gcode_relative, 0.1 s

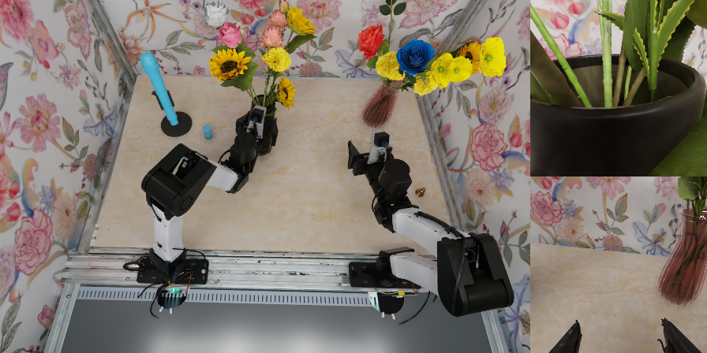R 347 -238 166, 97 19 -14, 19 -98 2, 69. L 446 60 147, 97 -25 -5, -26 -96 -7, 83. Camera -157 45 907, 46 0 -89, 2 -100 1

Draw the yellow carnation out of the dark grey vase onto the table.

T1 G91 G1 X-5.6 Y16.4 Z14.2 A0.5 B-1.3 C2.8 S54.4
T2 G91 G1 X-7.4 Y-4.5 Z-1.6 A0.0 B-0.3 C0.4 S41.8
